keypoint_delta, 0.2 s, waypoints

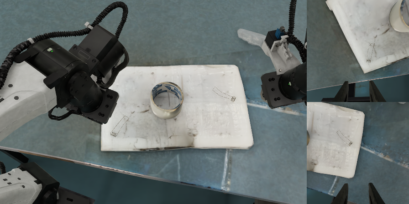R 282 550 286, -1 96 29, 97 -6 22, 32. L -97 588 260, 7 98 20, 92 1 -38, 32. Camera 719, 4 90 43, 100 -4 0

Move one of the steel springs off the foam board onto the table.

R491528527505505479491503493 L524548501488504480496504476
